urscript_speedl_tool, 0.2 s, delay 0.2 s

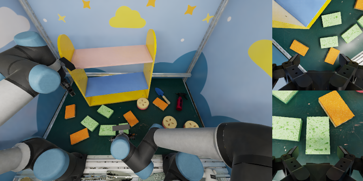R -70 732 214, -5 90 43, 99 0 12, 85. L -368 472 381, 0 100 2, 77 1 -64, 85. Camera 800, 1 78 63, 100 -2 0

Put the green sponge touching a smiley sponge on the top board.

speedl(in_tool([-0.015, 0.002, 0.056, 0.00, 0.00, 0.00]), a=5) # right
rq_move(0) # right
speedl(in_tool([0.000, 0.000, 0.000, 0.00, 0.00, 0.00]), a=5) # left
rq_move(0) # left
